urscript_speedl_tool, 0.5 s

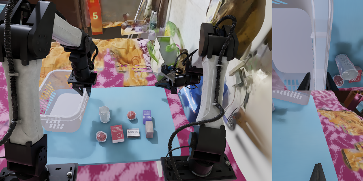R 127 597 703, -88 43 20, 9 -27 96, 0. L -188 556 584, 0 100 0, 100 0 -5, 26. Camera 666, 3 67 74, 100 -4 0

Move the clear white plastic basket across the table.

speedl(in_tool([-0.001, 0.001, 0.000, 0.00, 0.00, 0.00]), a=5) # right
rq_move(255) # right
speedl(in_tool([-0.013, 0.007, -0.065, 0.06, -0.06, 0.38]), a=5) # left
rq_move(255) # left
